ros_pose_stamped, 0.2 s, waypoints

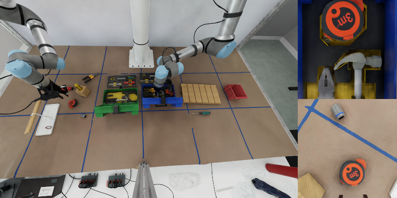R 491 -584 107, 0 0 -100, 51 -86 0, 34. L 454 124 36, 0 0 -100, 100 0 0, 10. Camera 856 -3 807, -42 7 -91, 6 100 5
right_pose: {position: {x: 0.4911, y: -0.5841, z: 0.1070}, orientation: {x: 0.964, y: 0.266, z: -0.002, w: 0.001}}
right_gripper: {position: 0.0341}
left_pose: {position: {x: 0.4544, y: 0.1237, z: 0.0355}, orientation: {x: -0.708, y: -0.706, z: 0.001, w: 0.002}}
left_gripper: {position: 0.0103}

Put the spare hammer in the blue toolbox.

right_pose: {position: {x: 0.4907, y: -0.5842, z: 0.1076}, orientation: {x: 0.964, y: 0.266, z: 0.000, w: -0.002}}
right_gripper: {position: 0.0337}
left_pose: {position: {x: 0.4546, y: 0.1251, z: 0.0295}, orientation: {x: -0.708, y: -0.706, z: 0.000, w: 0.003}}
left_gripper: {position: 0.0000}
